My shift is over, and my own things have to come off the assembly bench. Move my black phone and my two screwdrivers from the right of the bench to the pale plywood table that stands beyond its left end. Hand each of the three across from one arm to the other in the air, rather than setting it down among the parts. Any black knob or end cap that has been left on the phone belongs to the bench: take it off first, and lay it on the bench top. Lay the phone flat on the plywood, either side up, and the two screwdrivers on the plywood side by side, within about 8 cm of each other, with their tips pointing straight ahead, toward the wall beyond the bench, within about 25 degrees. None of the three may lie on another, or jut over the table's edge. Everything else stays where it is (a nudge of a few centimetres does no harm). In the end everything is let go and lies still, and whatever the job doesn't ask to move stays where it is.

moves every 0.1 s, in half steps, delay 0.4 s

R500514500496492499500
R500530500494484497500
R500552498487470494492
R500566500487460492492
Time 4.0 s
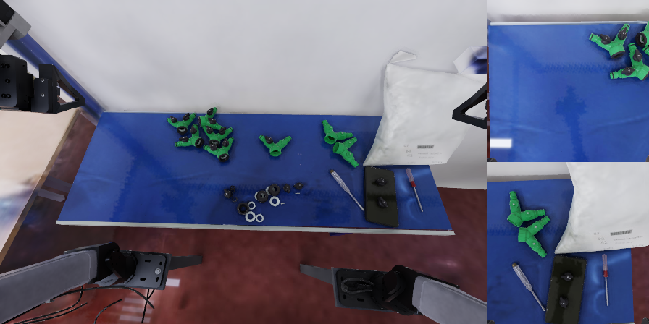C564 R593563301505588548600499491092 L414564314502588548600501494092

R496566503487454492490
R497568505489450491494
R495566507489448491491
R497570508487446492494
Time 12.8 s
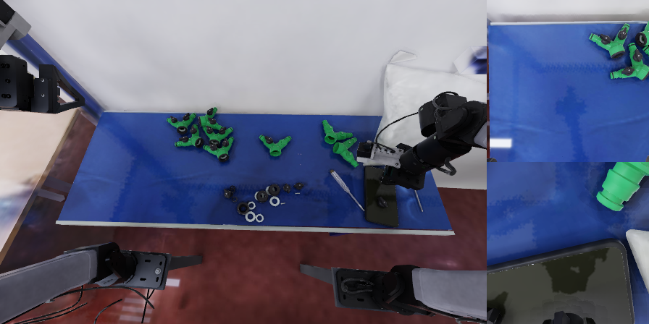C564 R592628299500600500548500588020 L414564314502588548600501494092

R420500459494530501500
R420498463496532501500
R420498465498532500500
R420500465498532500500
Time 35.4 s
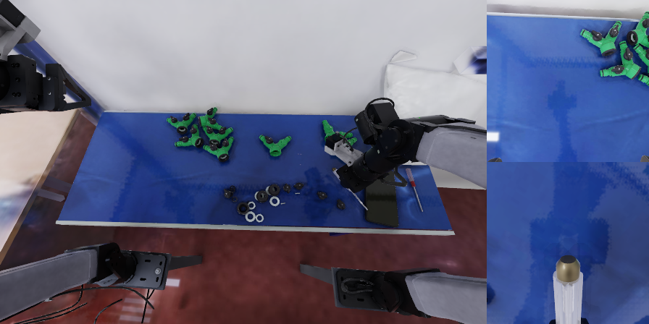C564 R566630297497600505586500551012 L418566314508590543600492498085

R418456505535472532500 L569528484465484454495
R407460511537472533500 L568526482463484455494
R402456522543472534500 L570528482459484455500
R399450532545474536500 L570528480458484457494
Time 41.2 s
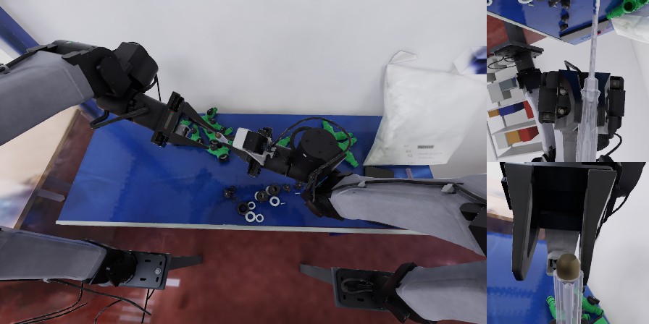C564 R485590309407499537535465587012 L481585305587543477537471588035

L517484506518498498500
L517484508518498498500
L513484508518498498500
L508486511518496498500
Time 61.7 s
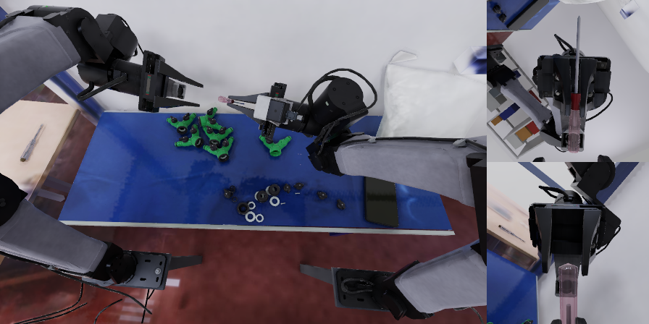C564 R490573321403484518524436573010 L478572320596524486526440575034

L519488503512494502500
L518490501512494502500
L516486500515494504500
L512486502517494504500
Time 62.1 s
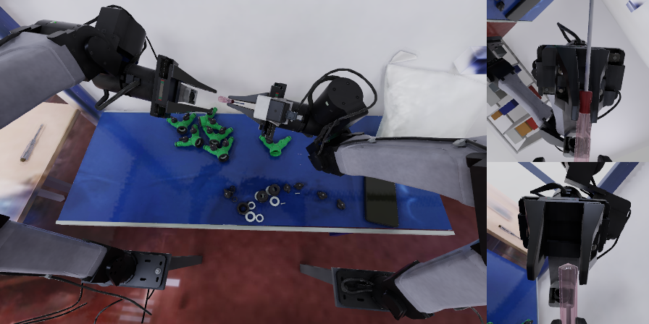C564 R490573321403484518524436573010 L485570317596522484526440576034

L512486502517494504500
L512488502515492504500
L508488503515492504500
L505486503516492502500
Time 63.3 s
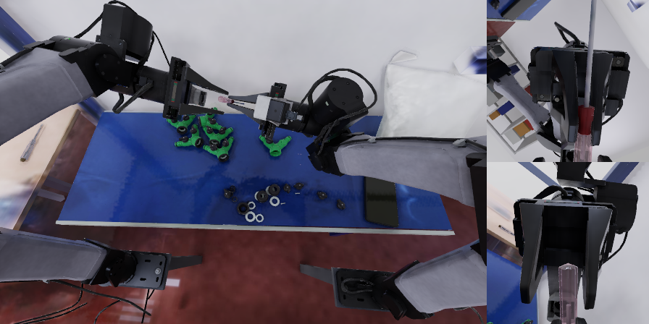C564 R490573321403484518524436573010 L489570316596523485526439575032

L500502502500500500490
L500502502500500500491
L500502502500500500493
L500502502498500500495
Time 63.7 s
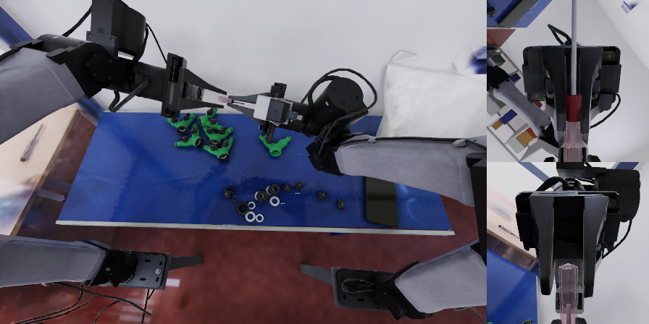C564 R490573321403484518524436573010 L489569316596524488525436573020

L500502502500500500495
L500502502500500500495
L500502502498500500505
hold
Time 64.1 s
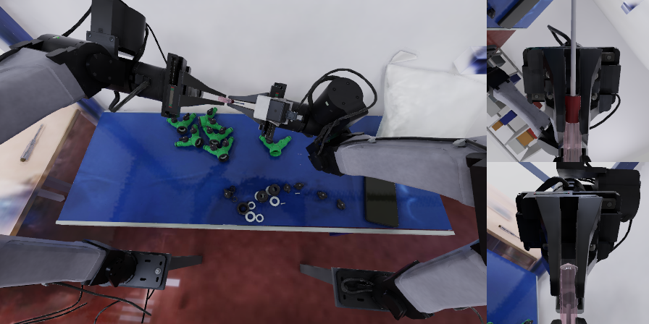C564 R490573321403484518524436573010 L489569316596525488525436573011

hold
hold
hold
R500502500500500500523
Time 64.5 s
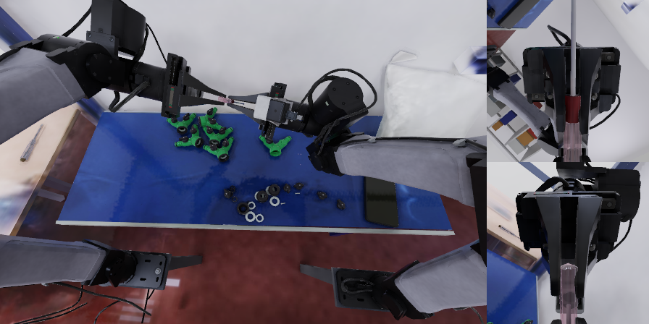C564 R490573321403484518524436573010 L489569316596525488525436573010

R500502500500500500523
R500502500500500500514
hold
hold
hold
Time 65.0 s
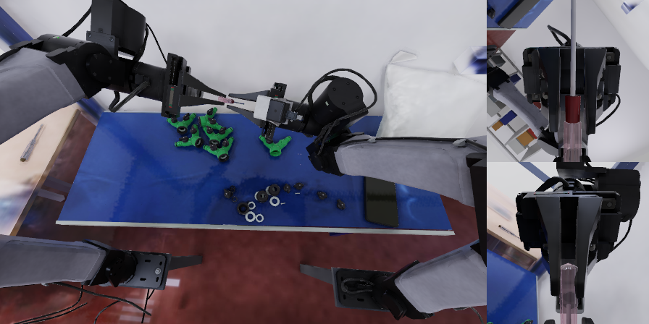C564 R490573321403484518524436573025 L489569316596525488525436573011

R515500494 L483502506502500502500
R529498488500502500500 L467504511
R548504479492508499506 L443510510512502512500
R566510469486512498506 L418518507519504522500
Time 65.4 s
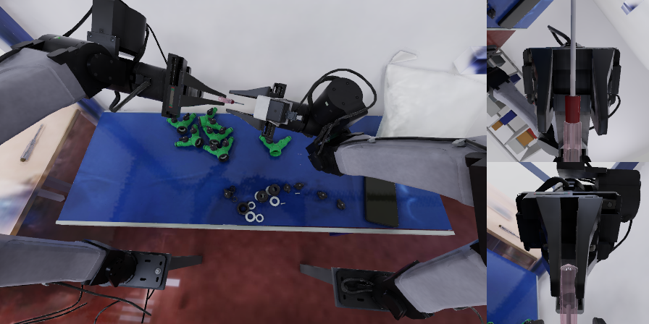C564 R490574321403484518524436573032 L489569316596525488525436573011

R576504463480518499507 L408524495525508533500
R576500467476524499505 L406536479526510541500
R571510474469528496506 L407542466525512547500
R568524481463530495500 L409542466527512549500
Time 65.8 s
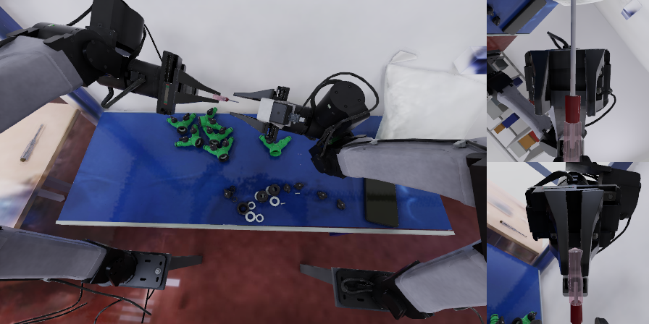C564 R493577320403487521525438575036 L485570320595528489527435571011

R567536485459532496505 L407540472527512549500
R567544487457532496500 L408536474529512550500
R567546485457534494506 L406530477533512550500
R567546485457534494500 L406522475535512550500
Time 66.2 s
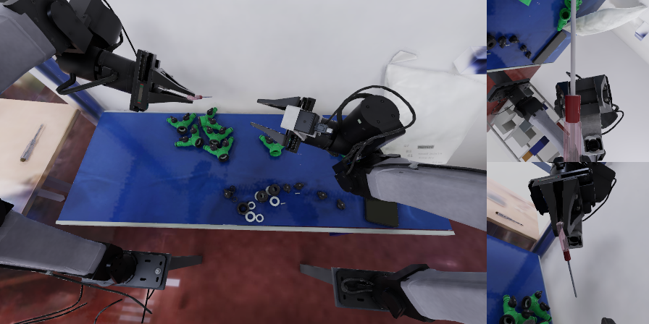C564 R504577315406490533532445577043 L471573321588546494540431561011

R566546483457534496505 L401514473537512549500
R568552482457534496500 L401516471535512552500
R568558482455534494505 L399526470529512552500
R568558481455532494500 L397532472527512553500
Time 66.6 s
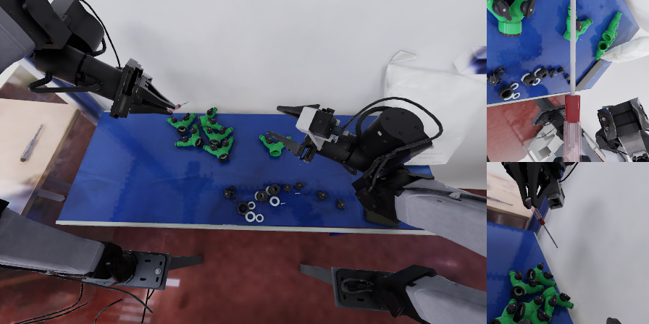C564 R513581314412500548543458579050 L458581321575566498558436550011

R568556479455532494506 L396534478527512553500
R567562475455532494500 L395530482530512554500
R567566473453532494505 L395528488530512554500
R567568471453532496500 L394526492530512554500
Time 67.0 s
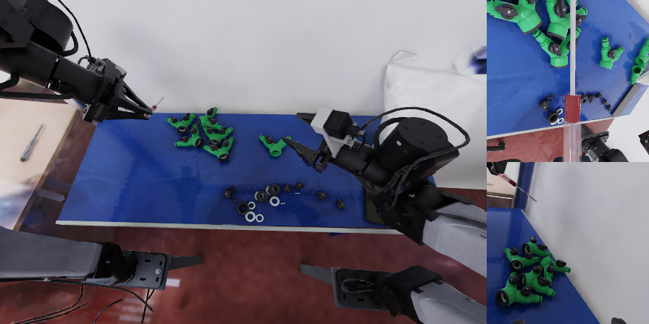C564 R522584312421512561556470577055 L444583320558581509573444538011

R567566471455532496506 L392526495528512555500
R565564471455532496500 L390524495526512555500
R565560471457532496505 L391522497524514555500
R565554471459532496500 L391520497522512556500
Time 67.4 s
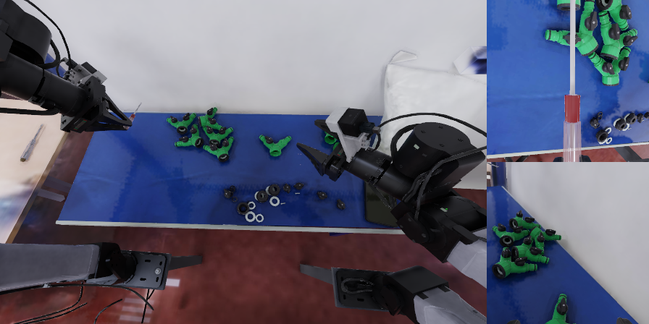C564 R532589310432525569567481572062 L430588317538591516586459530011

R563542473461532497505 L391520499520512556500
R561530475465532497500 L391518499518512556500
R561522477467532498522 L389516499518512556500
R561520475467532498520 L387514499516510556500
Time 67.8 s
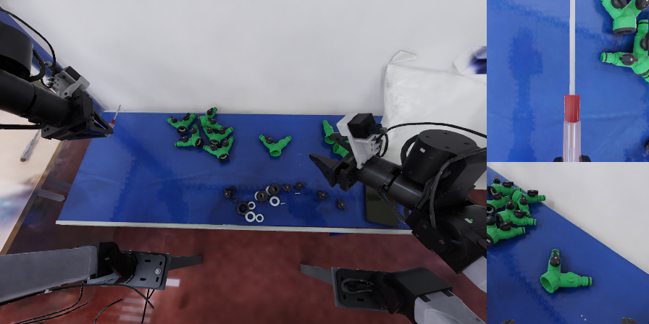C564 R542598307445543572578493563068 L416594316518596523594477523011

R561522473467532498510 L387512499516510556500
R559524474467530496500 L387510501514510557500
R559526474467530496500 L387508503514510559500
R559530474465530497500 L387504503514508559500
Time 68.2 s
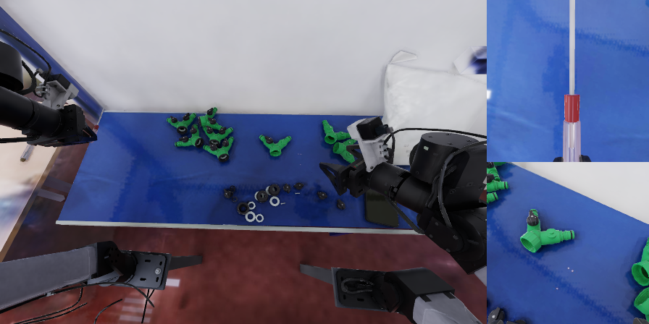C564 R551605305459559570587502550086 L402599316499596527598496518011

R557532474465530497500 L386502506514508559500
R557530472465530497500 L384498506514508561500
R557528472467530496500 L384494508516508560500
R557528472467532496500 L384492510516508560500
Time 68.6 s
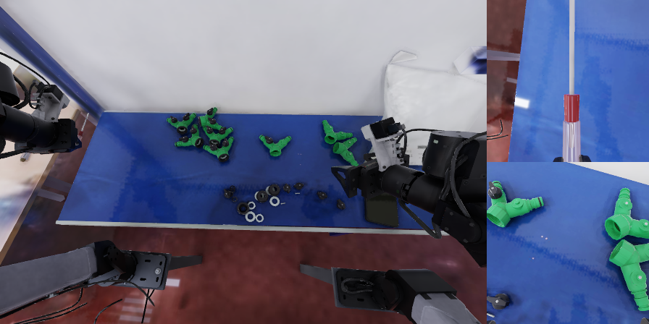C564 R561609302472571564594506534091 L388605315480593530598517514011

R557530472467532496500 L385488512517506562500
R555530472465532497500 L383486516517506562500
R555530472465532497500 L385492516514506561500
R555530472467532496500 L383498518512504557500
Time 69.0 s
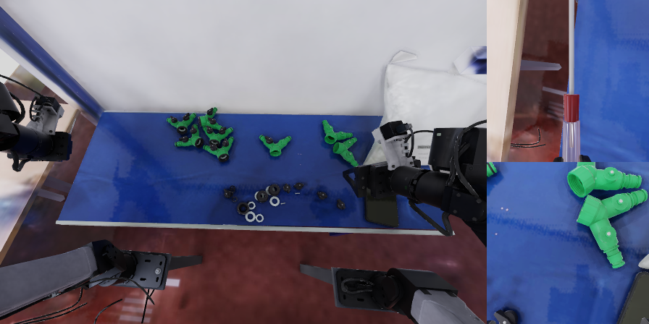C564 R570614299483583554598508518091 L374611314462586534593536511011

R537520477477522497500 L413490514508504543500
R533518475479520497500 L423488515506502531500
R529514478479520497500 L429486512505502522500
R533516479479522497500 L430496508502500516500
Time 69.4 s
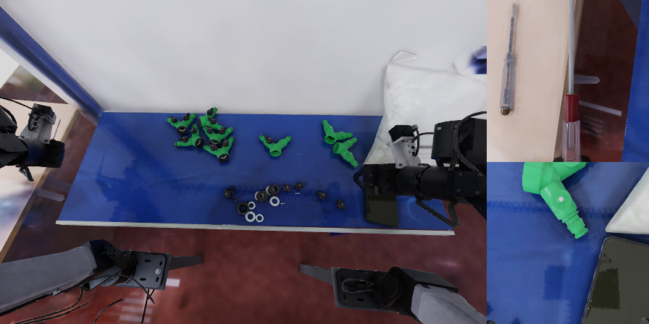C564 R580620296494592538600507499091 L357615315444573539582557509011

R524510481484516498500 L447488509504500514500
R519508479486514500500 L460482518505502509500
R518506483488512500500 L467482521507504507500
R516508484488514500500 L468490517505502503500
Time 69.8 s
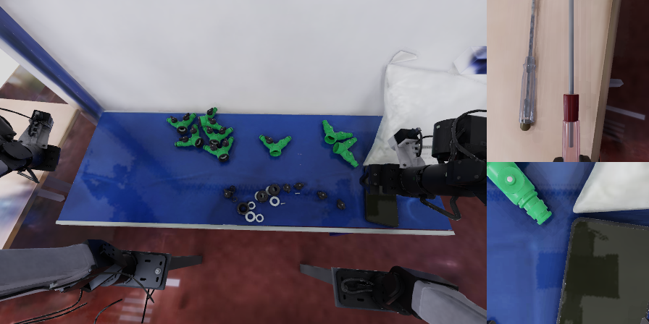C564 R585623295498595530599505490091 L350619315440570538578563508011

R514508482488512500500 L473496510504502501500
R512506482488512500500 L477496509504502501500
R512504482490510499500 L477496509502502500500
R512504482490510499500 L479498509
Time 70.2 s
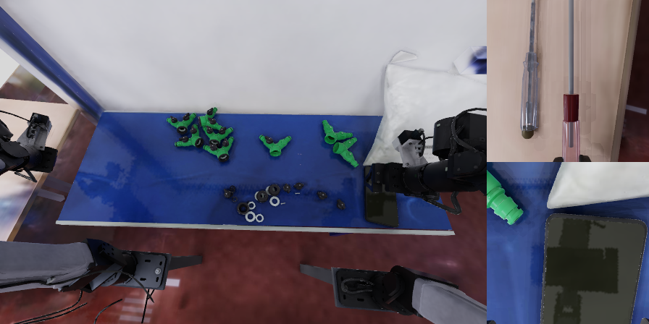C564 R589626294501597524599503484091 L345621315440571536578563506011

R512504482490510499500 L479500507502500500500
R508502483490508501500 L484500502
R504500485492508501500 L486494502
R502498484494506501500 L490494499
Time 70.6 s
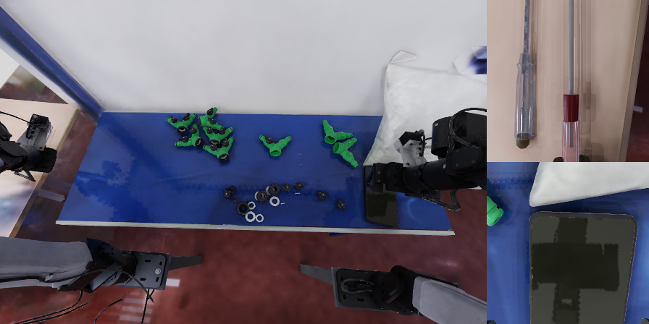C564 R590627294503598520598501480091 L343623316442573536579561505011

R500498484494504501500 L490494499
R500498484494504503500 L490494499
R500498484494504503500 L490494499
R500498488 L492494499
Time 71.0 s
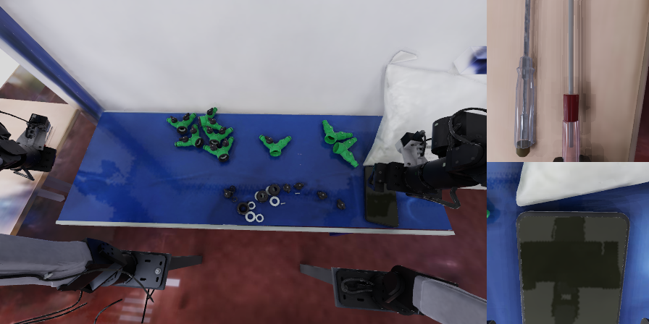C564 R591628293504598518598500478091 L342624317442573536579560505011

R499498492 L492494501
R497498496 L494494503
L497494505
L497494505
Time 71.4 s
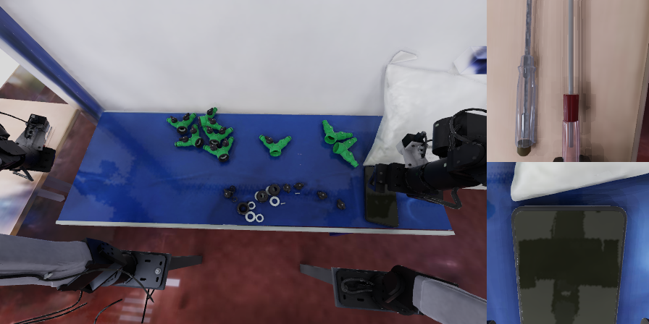C564 R592628292504599516597500477091 L342624316442573536580560506011

L497494505
L497494505
L499496504
hold
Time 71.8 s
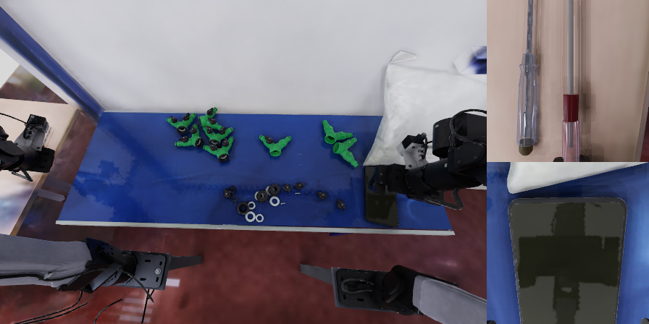C564 R591628291503599515597500476091 L341624316442573536580560505011

hold
hold
hold
hold
hold
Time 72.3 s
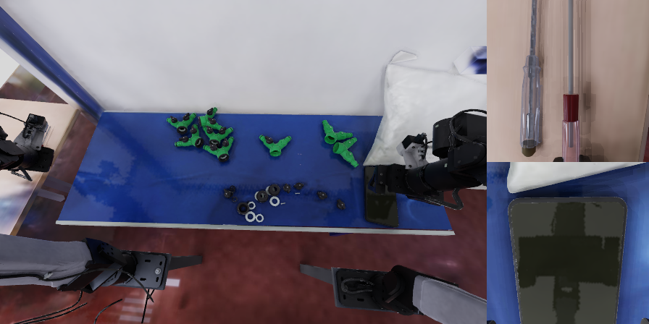C564 R591628291503599515597500476091 L341623316442572537579561506011

hold
R500506498 L500500498498500500514
R497516496 L498498498
R497524494 L494496499498500500507
R497530490 L494496497
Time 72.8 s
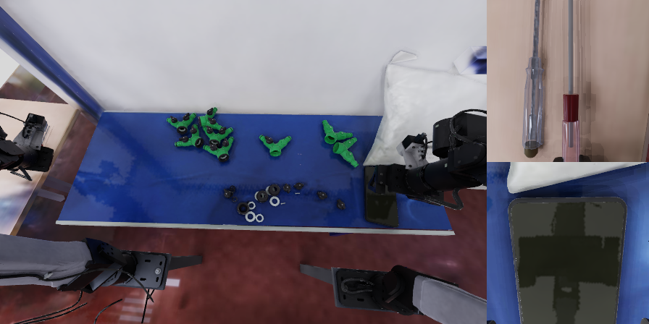C564 R591628291503599515597500476091 L341623317441572537579561506011

R497534490 L495498495
R497534494 L497502492
R498534498 L516492486500500500500
R498536498 L534480481501500504500
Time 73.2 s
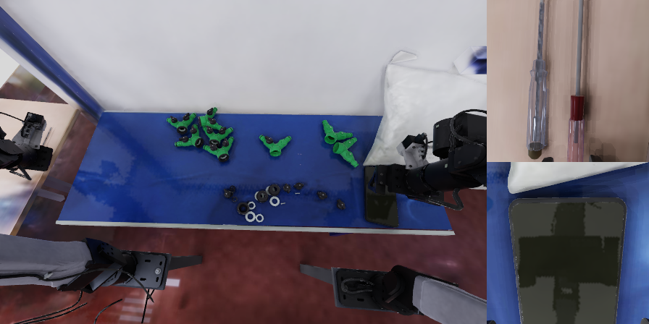C564 R591628291503599515597500476091 L340622317441571537578562506023

R497536496 L550476483503500506500
R497536496 L556472482503498508500
R497536494 L551474489505498507500
R497532494 L532486483503494506500
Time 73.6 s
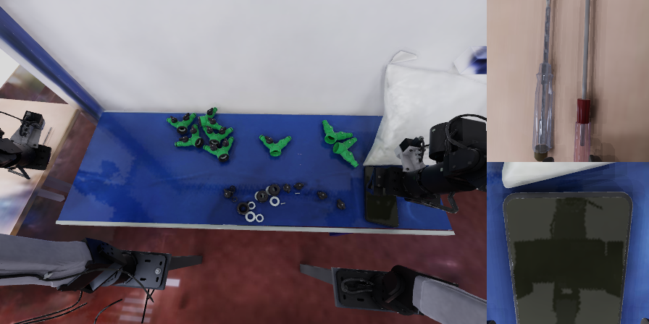C564 R591630291503599515597500476091 L340621317440571538578562506023

R497532492 L524490481503490506500
R497532492 L522490481503490506500
R497534490 L524486483503490506500
R497534490 L522484483505490507500
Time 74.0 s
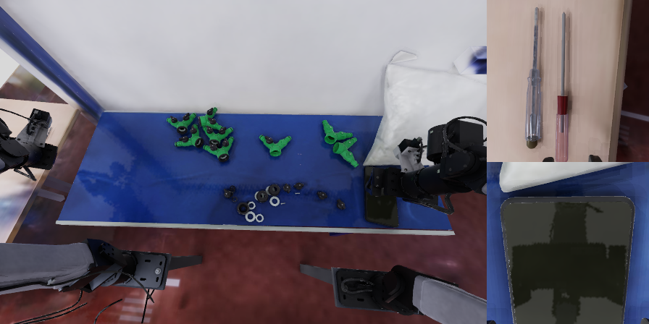C564 R591631291504599517597500476091 L348618318441569542577564504023

R497532490 L520484483505490507500
R497532490 L520488481505490505500
R497532490 L518486481505490505500
R496532488 L512486482503490506500
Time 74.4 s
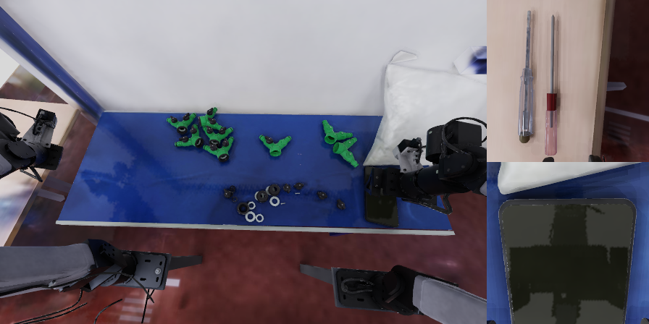C564 R591632291504598517597500476091 L351618318440568542576565505023

R497530490 L507490481503492504500
R497528490 L503492481503492504500
R497528490 L503492479503492504500
R497528490 L503492479503492504500
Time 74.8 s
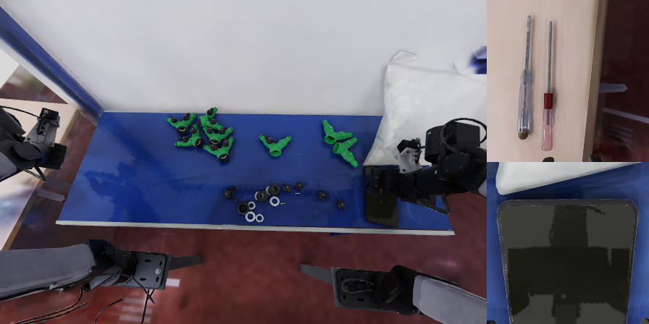C564 R591632291504598517597500476091 L354617318438567542575566506023

R497522490 L503492481503492504500
R497512496 L502492486502494502500
L501496492
L501502496
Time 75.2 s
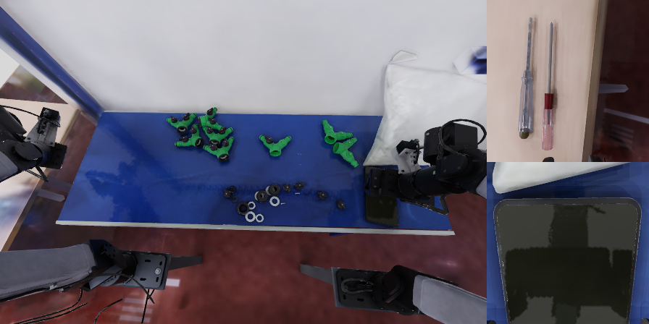C564 R591634291504599516597500476091 L354617318438566542575566506023

L502504498
R499502496 L502504498
hold
hold
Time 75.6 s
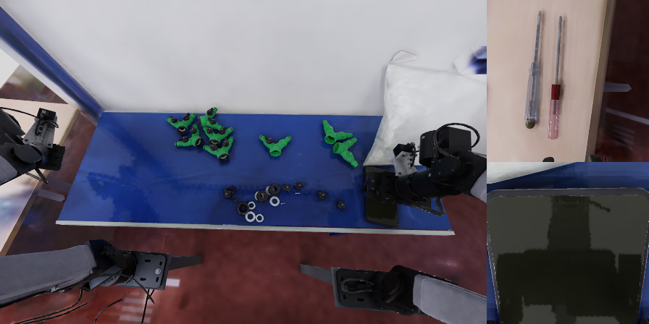C564 R591636290503599515597500476091 L354615316436565541574567509023

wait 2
R500500498500500500475
R500500498500500500475
R500500498500500500486
R500500498500500500486
R500500498500500500486
